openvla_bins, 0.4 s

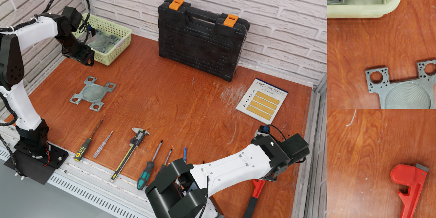R 273 175 819, 10 22 97, 97 20 -15, 55. L -322 -198 1098, 17 35 92, 87 39 -31, 65. Camera 882, 0 -60 -80

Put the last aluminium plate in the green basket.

128 128 128 128 128 128 156 149 212 101 129 122 117 182
